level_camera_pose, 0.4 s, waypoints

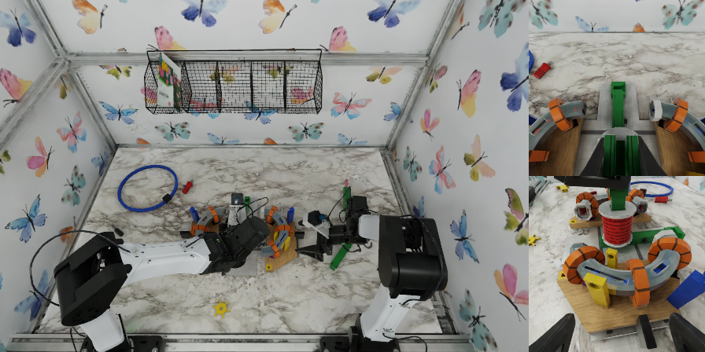R 114 809 418, -89 43 16, 17 -1 98, 90. L -68 747 444, 1 51 86, 100 0 -1, 26. Camera 883, 0 78 63, 100 0 0
R529702354411543516517499598090 L483687361501551586600500499026

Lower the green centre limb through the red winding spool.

R529702354411543516517499598091 L483687361500550586600500500000
